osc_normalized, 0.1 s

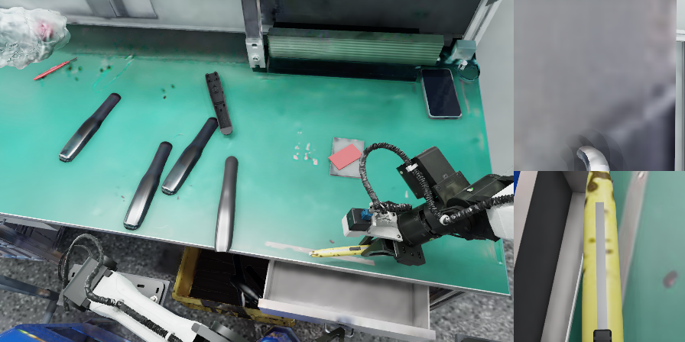R 153 -102 53, -18 59 -78, 98 20 -7, 14. L 26 -85 -159, 84 -47 -26, -30 0 -96, 7. Camera -83 -2 717, 48 17 -86, 19 -98 -9

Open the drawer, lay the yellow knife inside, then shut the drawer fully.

[-0.176, 0.074, -0.003, 0.043, -0.028, -0.027, 1.00, -0.120, -0.026, 0.012, -0.013, 0.007, -0.011, 1.00]
